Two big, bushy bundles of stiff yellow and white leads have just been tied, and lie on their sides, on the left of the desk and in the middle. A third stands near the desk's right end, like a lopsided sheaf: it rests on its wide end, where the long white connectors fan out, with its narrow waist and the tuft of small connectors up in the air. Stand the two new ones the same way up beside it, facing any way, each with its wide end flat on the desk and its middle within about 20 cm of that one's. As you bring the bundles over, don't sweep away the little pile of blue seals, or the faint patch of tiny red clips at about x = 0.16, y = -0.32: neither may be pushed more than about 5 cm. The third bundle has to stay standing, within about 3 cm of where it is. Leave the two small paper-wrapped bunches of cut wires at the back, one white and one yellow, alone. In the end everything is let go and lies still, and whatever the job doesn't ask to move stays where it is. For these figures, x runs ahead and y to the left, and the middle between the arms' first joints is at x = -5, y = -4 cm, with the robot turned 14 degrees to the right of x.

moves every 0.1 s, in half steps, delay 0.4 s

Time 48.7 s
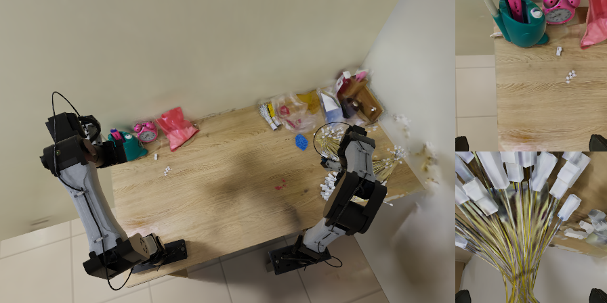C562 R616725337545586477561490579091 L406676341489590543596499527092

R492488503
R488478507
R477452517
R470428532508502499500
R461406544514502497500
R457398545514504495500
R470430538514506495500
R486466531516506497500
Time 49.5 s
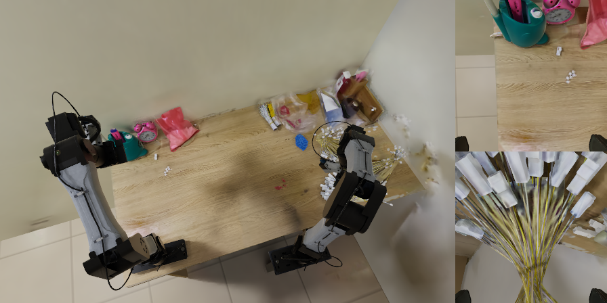C562 R611718337543586473560495580091 L406676341489590543596499527092

R497492516510506499500
R497496512506504500500
R497496512506504500500
R497496512506504500500
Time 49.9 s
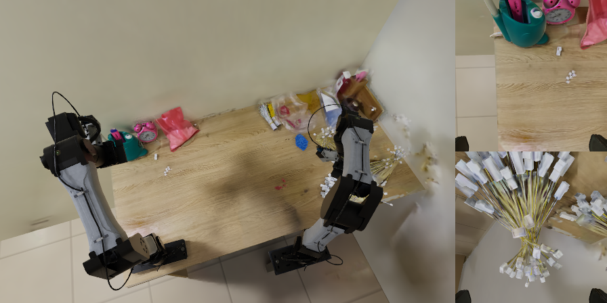C562 R607708340545586476560491580091 L406676341489590543596499527092

R497496510
R498498508
R498500504
hold
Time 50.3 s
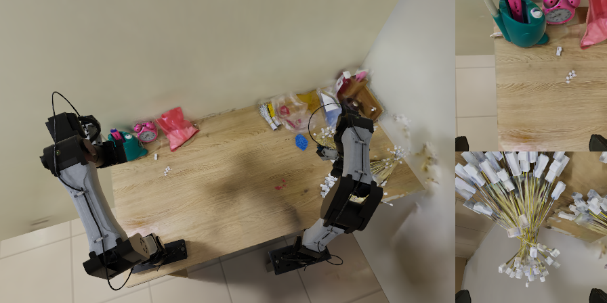C562 R607708341545586477561490578091 L406676341489590543596499527092

hold
hold
hold
hold
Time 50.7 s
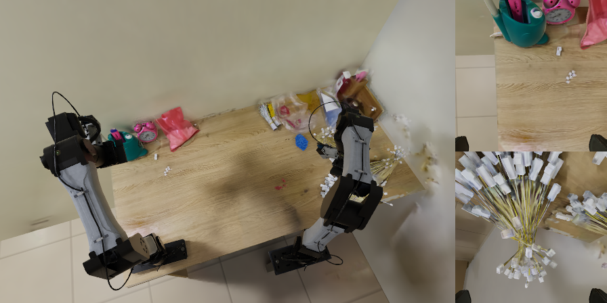C562 R607708342544587477562489578091 L406676341489590543596499527092

hold
hold
hold
hold
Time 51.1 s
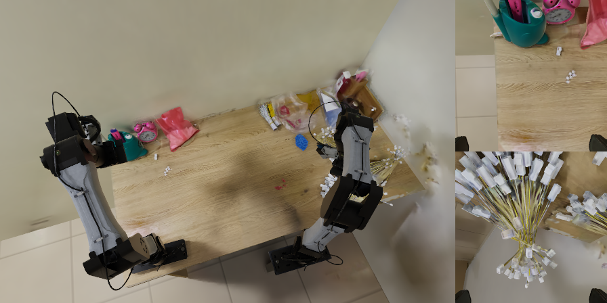C562 R607708342544587477562489578091 L406676341489590543596499527092

hold
hold
hold
hold
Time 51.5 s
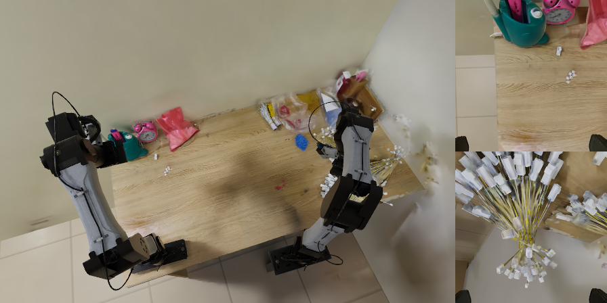C562 R607708342544587477562489578091 L406676341489590543596499527092

done
